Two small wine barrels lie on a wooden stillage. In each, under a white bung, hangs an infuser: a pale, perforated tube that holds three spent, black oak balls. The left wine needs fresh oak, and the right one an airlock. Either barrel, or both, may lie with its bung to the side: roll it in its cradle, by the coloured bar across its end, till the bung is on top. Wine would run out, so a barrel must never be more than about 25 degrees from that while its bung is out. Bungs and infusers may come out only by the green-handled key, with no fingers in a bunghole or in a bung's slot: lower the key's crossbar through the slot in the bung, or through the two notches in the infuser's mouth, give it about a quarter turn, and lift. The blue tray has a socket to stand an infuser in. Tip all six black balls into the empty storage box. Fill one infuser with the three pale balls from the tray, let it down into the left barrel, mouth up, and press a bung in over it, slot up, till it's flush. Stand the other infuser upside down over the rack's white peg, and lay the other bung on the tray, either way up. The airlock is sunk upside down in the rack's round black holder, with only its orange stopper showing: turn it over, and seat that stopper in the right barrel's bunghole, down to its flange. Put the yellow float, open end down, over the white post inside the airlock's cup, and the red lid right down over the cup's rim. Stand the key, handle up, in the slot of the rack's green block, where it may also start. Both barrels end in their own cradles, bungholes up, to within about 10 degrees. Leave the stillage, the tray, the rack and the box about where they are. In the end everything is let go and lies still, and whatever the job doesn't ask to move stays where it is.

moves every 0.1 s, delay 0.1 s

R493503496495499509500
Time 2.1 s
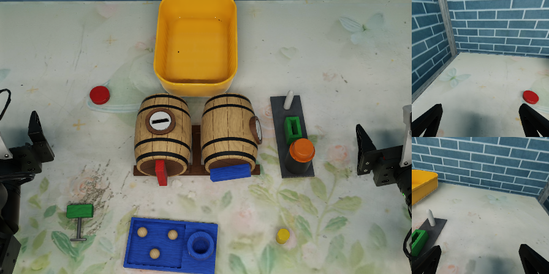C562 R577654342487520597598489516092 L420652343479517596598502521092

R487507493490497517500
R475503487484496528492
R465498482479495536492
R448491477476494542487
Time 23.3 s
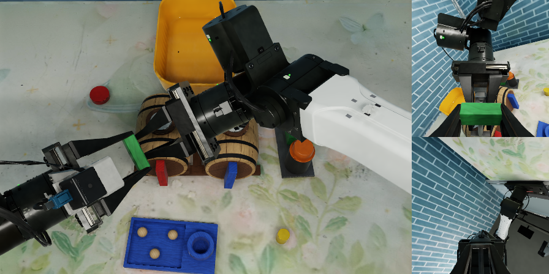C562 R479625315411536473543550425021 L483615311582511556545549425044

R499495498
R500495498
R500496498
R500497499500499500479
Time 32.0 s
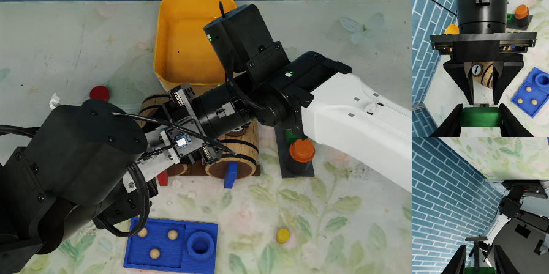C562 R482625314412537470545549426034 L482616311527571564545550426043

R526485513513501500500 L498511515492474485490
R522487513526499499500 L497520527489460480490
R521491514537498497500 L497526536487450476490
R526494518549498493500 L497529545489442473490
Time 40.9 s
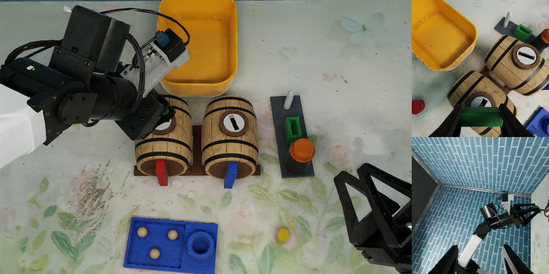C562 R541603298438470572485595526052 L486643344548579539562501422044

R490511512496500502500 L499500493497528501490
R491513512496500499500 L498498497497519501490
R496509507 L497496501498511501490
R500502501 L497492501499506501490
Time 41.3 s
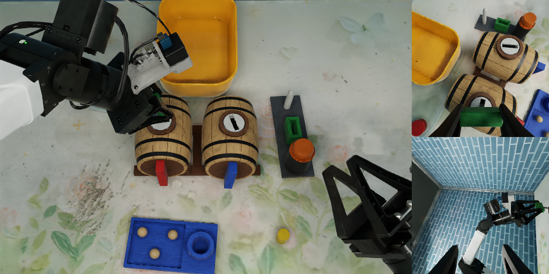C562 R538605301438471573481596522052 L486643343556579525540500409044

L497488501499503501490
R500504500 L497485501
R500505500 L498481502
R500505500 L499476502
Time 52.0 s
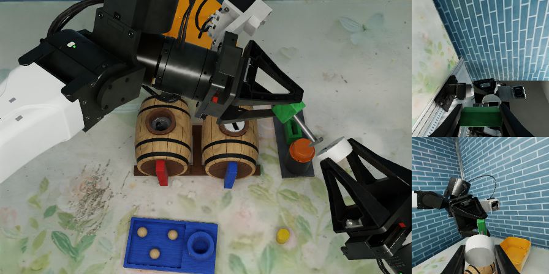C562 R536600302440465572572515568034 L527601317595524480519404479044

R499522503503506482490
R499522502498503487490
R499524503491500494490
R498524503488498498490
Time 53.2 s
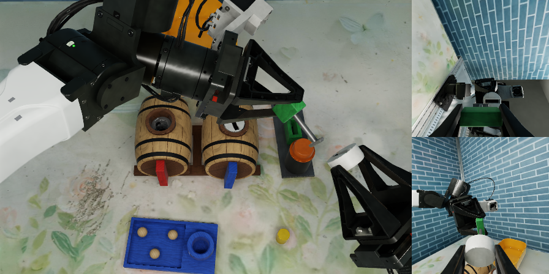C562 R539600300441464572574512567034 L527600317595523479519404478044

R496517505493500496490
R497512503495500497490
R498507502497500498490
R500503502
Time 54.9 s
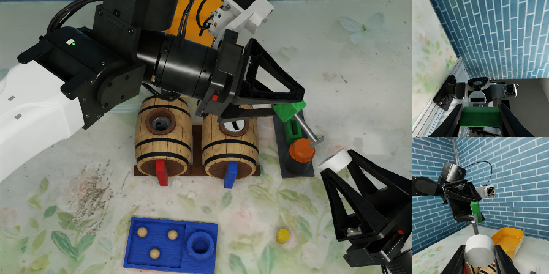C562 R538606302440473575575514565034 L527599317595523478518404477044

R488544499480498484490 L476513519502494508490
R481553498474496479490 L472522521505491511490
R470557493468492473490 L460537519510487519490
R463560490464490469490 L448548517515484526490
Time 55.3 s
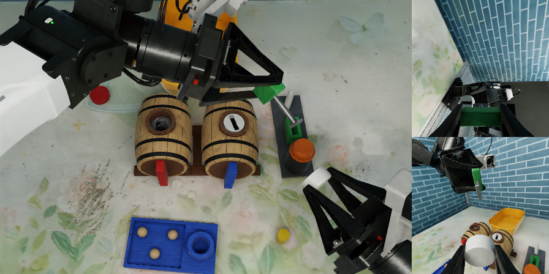C562 R534618301434497575574515565034 L521601324595528485523407473044

R461564488462489465490 L430553516520483533490
R464565487461490463490 L417553513522483538490
R469563485462491461490 L412549513523487543490
R471558482463491461490 L410549513521490546490
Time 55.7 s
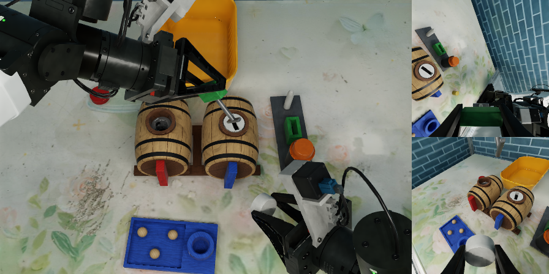C562 R518640299438556556572513568034 L499615333582556512556427461044

R473554480463492459490 L418546513517493544490
R477551478464492457490 L425542513513495541490
R475544481466493457490 L441532511508497532490
R474541483468493456490 L454523509505498525490
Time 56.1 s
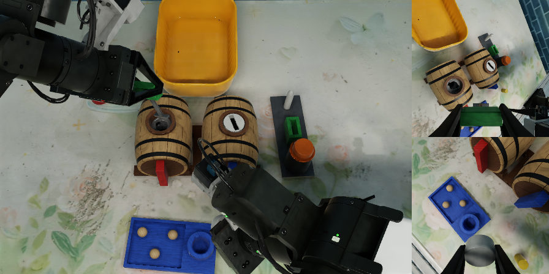C562 R505657298468591525571506570034 L479625340556578529580459455044

R469536489474494463490 L470516505502499516490
R467531492479495469490 L481512502500499511490
R470523495486496480490 L488509500499499507490
R469516499491497489490 L490507498498499505490
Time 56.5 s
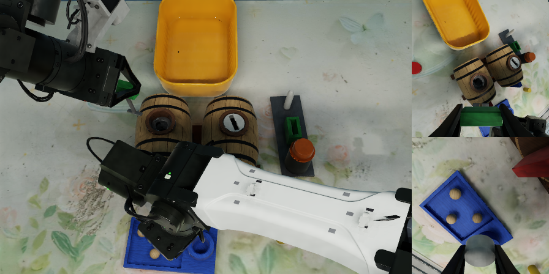C562 R486668301494600506567500574034 L474627342547582532583470454044

R487509495494498493490 L491506497498498504490
R500504492494499494490 L492506497497498504490
R509503489494500494490 L492506497497498504490
R508502490495500495490 L493505497497499503490
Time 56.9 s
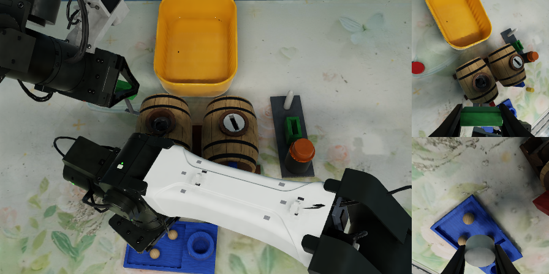C562 R481670302496600504567499575034 L473628342546583533584471454044

R506503491495500496490 L495504497
R506503492496500496490 L497502498
R505503493496500497490
R504503495497500497490
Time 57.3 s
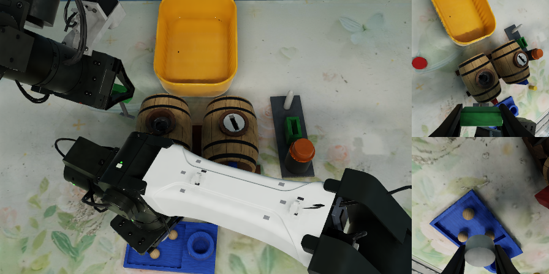C562 R483670301498600502567500575034 L471629341544584531585472455044

R502502497
hold
hold
hold
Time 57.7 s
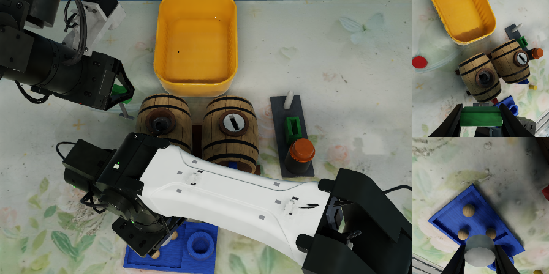C562 R483671299501600500567500575034 L471629341544584531585472455044

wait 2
R498501501
R497503501
R495506501
R493509501
R493508501
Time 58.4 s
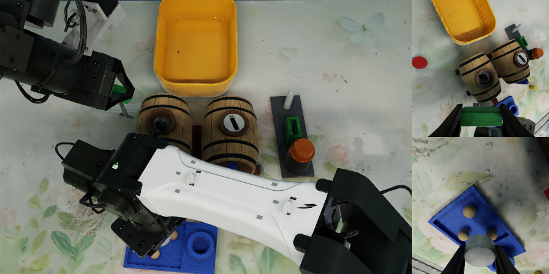C562 R483672299501600499567500575034 L471629341544584531585472455044

R494506502
R495503502
R495502503
R495502503
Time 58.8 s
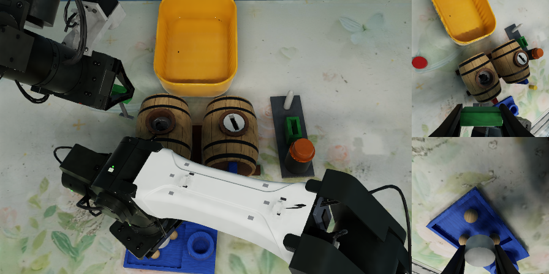C562 R482673299502600499567500575034 L471629341544584531585472455044

R495503503
R495504503
R495506503502500502490
R495509503
R496512503
R499516501
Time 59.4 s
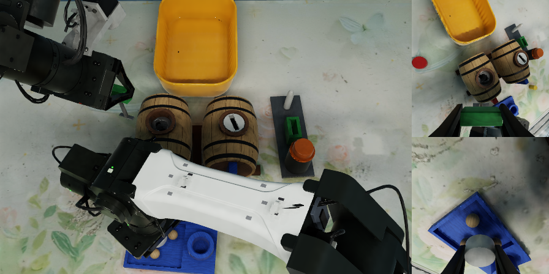C562 R481674300500600500567500575034 L471629341544584531585472455044

R502519500
R503517499
R502513500
R501509500
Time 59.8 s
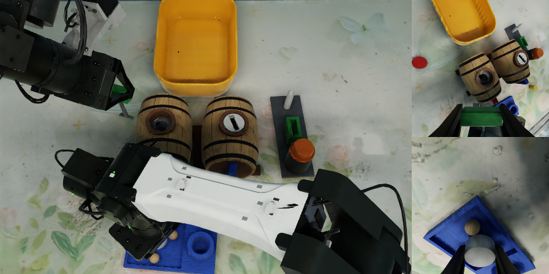C562 R481677299500600500567500575034 L471629341544584531585472455044

R501508500
R502508500
R503508499
R503506499
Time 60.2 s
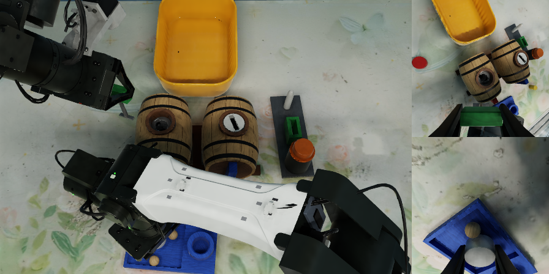C562 R481678300499600500567500575034 L471629341544584531585472455044

R501503500
hold
hold
hold
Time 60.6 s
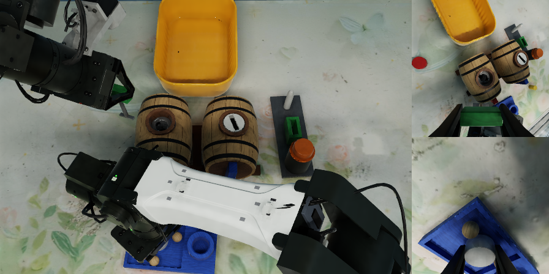C562 R481679299499600500567500575034 L471629341544584531585472455044

hold
hold
hold
hold
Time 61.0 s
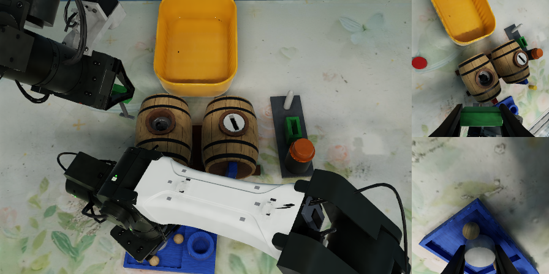C562 R481679299499600500567500575034 L471629341544584531585472455044

hold
hold
R501500500499500500514
R501500500499500500511
R501500500500500500510
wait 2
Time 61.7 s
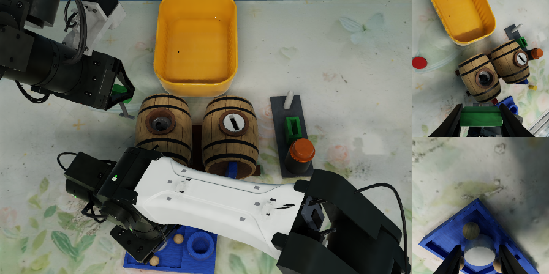C562 R481679299500600500567500575045 L471629341544584531585472455044

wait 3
R499495501
R498491501
R496480502500500502500
R494470503
R481463509504499511500
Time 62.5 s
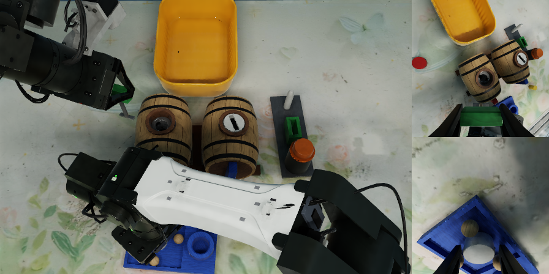C562 R481678299500600500567500575045 L471629341544584531585472455044

R471460513506498519500
R471456517510496530500
R470445521515495541500
R484430521520493549500 L504500506507505503490
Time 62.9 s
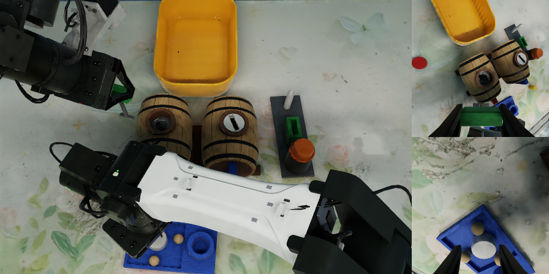C562 R478673301489599504565504576045 L471629341544584531585472455044

R491418526525493556500 L508501513515511506490
R503413525531492558500 L517507514520518509490
R509409523536491559500 L524516511522522512490
R514408518541490557500 L528523503519523512490
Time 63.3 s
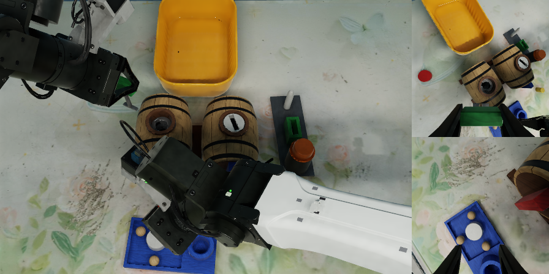C562 R487660303450584520558515580045 L474629345545582537580481444044

R518406514545490555500 L528524500516521511490
R522412511546492550500 L519519500511514508490
R526417507546494545500 L512515500507508506490
R524440505537496533500 L505511500504504504490
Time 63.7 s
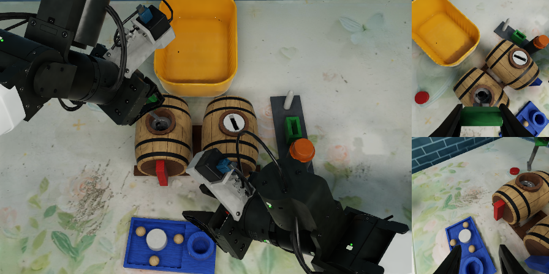C562 R499647305421547539549510587045 L482635344547580538568495427044

R522460502529498523500 L501509499502501503490
R513474501519498514500 L500508499
R508483500512499508500 L500508498
R502479501510498507500 L500508497
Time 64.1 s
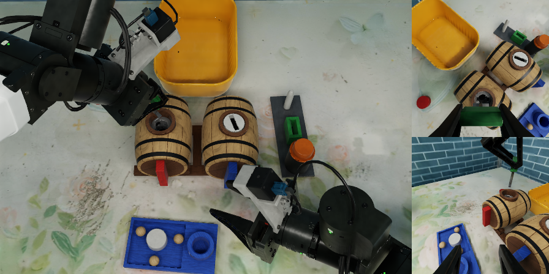C562 R507646306416527546548501588045 L483635344547579539566497425044

R499477502509498507500 L499509497
R499477502508499507500 L499507497
R498478501507499507500 L499504499
R498479501507499506500
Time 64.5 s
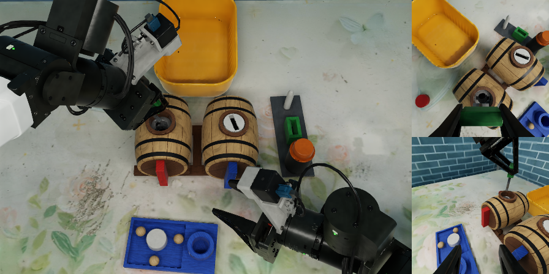C562 R508646306415525546548499588045 L483637344545580539567498425044

R498480501507499506500
R498481501506499505500
R499485501504499504500
R500491501503499502500
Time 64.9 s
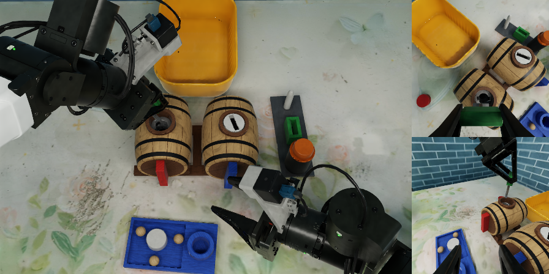C562 R508642306414520547547497588045 L483637344545580539567499425044

R500496501
hold
hold
hold
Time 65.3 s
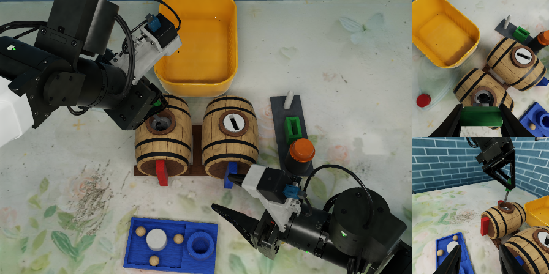C562 R508640306413518546546496588045 L483637344545580539567499425044

L502500500501502499490
L504500501502503499490
L505502500501503499490
L507503499501504499490
L506505499500503499490
L505507499499503499490
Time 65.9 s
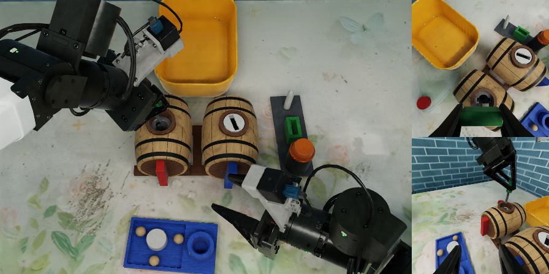C562 R508640306413518546546496588045 L484638344545580539565501424044

L504509500
L504510501
L504511500
L504511500
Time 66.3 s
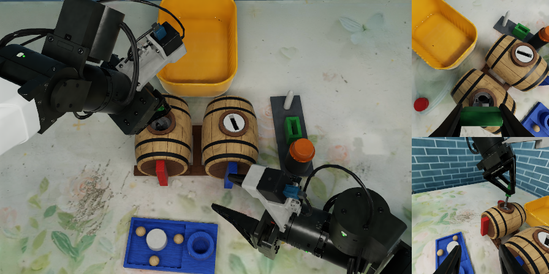C562 R508640306413518546546496588045 L484641344545580538564501423044

L503508500
L504505500
L504502501
L504501501
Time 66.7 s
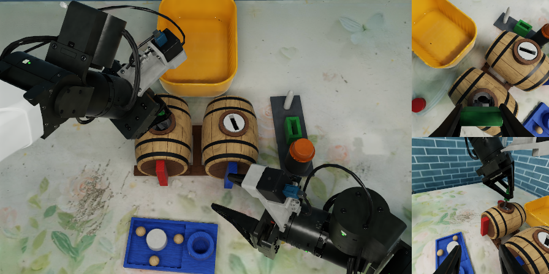C562 R508640306413518546546496588045 L484643344545580539564501423044

L503501500
L503501499
L503501499
L502501499
